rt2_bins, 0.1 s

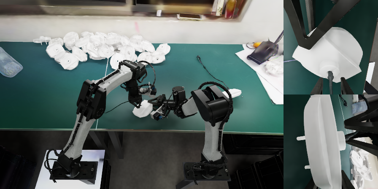R 353 -55 26, 27 89 -37, 35 26 90, 31. L 331 15 55, -27 -21 -94, -96 -3 28, 28. Camera -160 -6 880, 56 0 -83, 1 -100 0

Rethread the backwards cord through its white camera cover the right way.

0 125 117 134 128 128 128 169 130 129 139 121 118 128 179
